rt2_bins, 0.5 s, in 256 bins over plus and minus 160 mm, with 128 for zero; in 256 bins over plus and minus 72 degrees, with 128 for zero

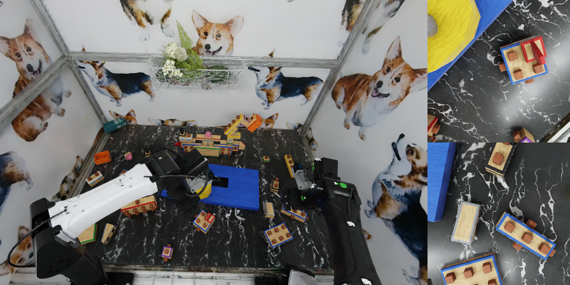R 246 -350 162, 34 4 -94, 11 -99 0, 93. L 223 27 183, 12 -15 -98, -78 -63 0, 93. Camera -49 -51 803, 65 0 -76, 2 -100 2

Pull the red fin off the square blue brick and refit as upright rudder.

0 128 128 128 128 128 128 0 128 128 128 128 128 128 0
